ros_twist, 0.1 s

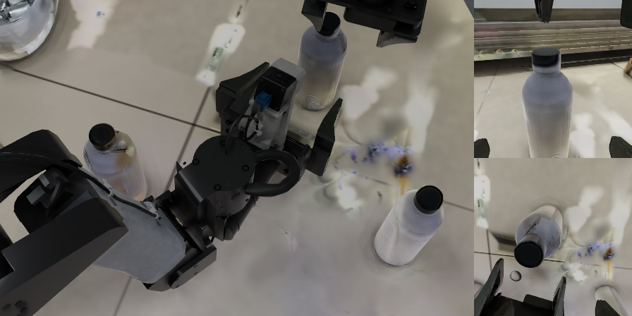R 403 -116 191, 10 5 -99, -24 -97 -8, 63. L 381 -69 103, 86 -51 -6, -51 -86 1, 92. Camera -4 -2 751, 42 1 -91, 1 -100 0

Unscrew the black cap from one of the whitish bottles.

right_twist: {linear: {x: 0.000, y: 0.000, z: 0.000}, angular: {x: 0.00, y: 0.00, z: 0.00}}
right_gripper: {position: 0.062}
left_twist: {linear: {x: 0.048, y: -0.040, z: -0.051}, angular: {x: -0.05, y: -0.08, z: 0.00}}
left_gripper: {position: 0.092}
